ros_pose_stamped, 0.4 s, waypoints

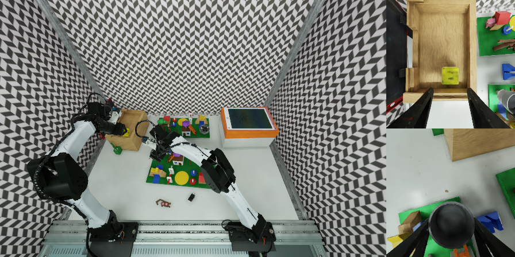R 361 160 81, 19 50 -85, 94 -35 1, 69. L 459 366 170, 50 -7 -87, -12 -99 1, 58. Camera -47 -54 795, 64 1 -77, 0 -100 -1
right_pose: {position: {x: 0.3613, y: 0.1600, z: 0.0814}, orientation: {x: -0.790, y: -0.547, z: -0.230, w: 0.154}}
right_gripper: {position: 0.0694}
left_pose: {position: {x: 0.4595, y: 0.3663, z: 0.1703}, orientation: {x: 0.964, y: -0.058, z: 0.259, w: 0.018}}
left_gripper: {position: 0.0578}

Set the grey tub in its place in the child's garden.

right_pose: {position: {x: 0.3593, y: 0.1571, z: 0.0605}, orientation: {x: -0.796, y: -0.548, z: -0.211, w: 0.149}}
right_gripper: {position: 0.0584}
left_pose: {position: {x: 0.4595, y: 0.3663, z: 0.1705}, orientation: {x: 0.964, y: -0.058, z: 0.259, w: 0.018}}
left_gripper: {position: 0.0586}
